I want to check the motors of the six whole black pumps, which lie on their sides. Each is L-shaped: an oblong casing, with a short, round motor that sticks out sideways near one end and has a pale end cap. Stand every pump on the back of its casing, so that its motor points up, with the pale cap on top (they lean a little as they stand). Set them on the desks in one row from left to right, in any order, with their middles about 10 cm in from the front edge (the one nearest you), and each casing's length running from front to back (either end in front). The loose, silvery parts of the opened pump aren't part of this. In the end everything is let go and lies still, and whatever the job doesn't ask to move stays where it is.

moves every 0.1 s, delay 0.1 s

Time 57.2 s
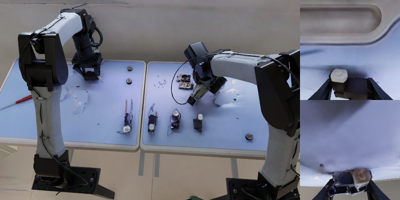C562 R559681363538586533431502572052 L436682376497597476600501492057

R500500500500500500494 L500500499499500500494
R500500500500500500494 L500500499500500500504
R500495500500500500494 L501496500
R500490500500500500504 L500491499
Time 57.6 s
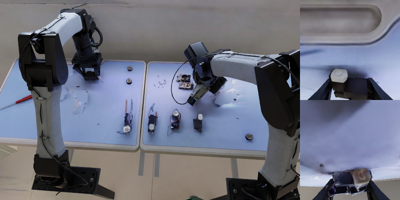C562 R559681363538586533431502572051 L436682376497597476600501492057

R499481499497502505500 L501482498500504495500
R498472499494504509500 L502473498500507491500
R495463501494506516500 L503465499503511485500
R494457505496509521500 L502461500505514481500
